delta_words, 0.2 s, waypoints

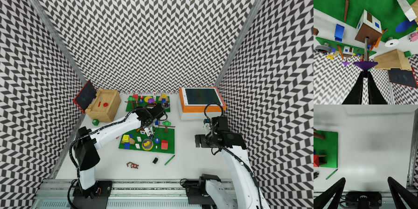R 267 640 255, 0 94 35, 100 0 0, 90. L -90 629 395, -24 79 57, -91 2 -41, 8. Camera 795, -1 77 64, 100 1 0

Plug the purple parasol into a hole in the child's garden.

R right 0 close 1 L right 2 down 22 near 2 tipaway 2 tipleft 2 close 8
